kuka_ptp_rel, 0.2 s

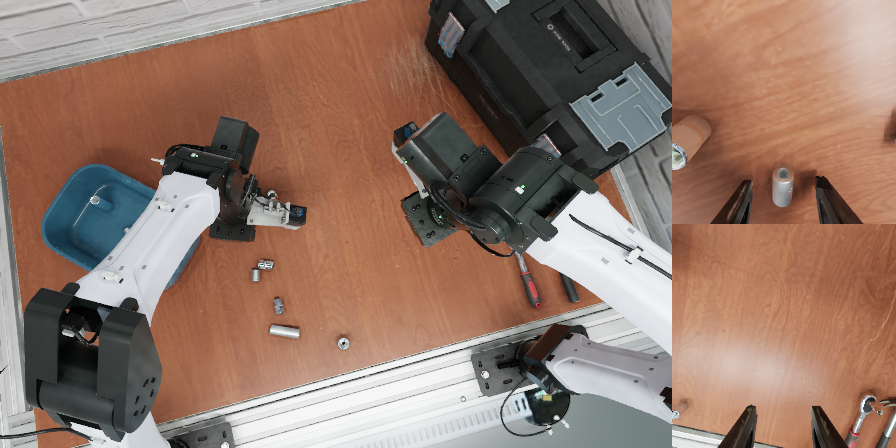R joints 30 83 72 -65 4 14, 265 -167 165, 23 5 -97, 26 -97 1, 40. L joints -29 124 90 -57 0 81, 354 111 17, -1 0 -100, -93 36 1, 40. Camera 153 -1 768, 20 -6 -98, -25 -97 0

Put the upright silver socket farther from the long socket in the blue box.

R: GRIP(40.9)
L: PTP_REL {A1 0.07, A2 -0.03, A3 -0.12, A4 0.18, A5 -0.12, A6 0.05}
L: GRIP(1.5)
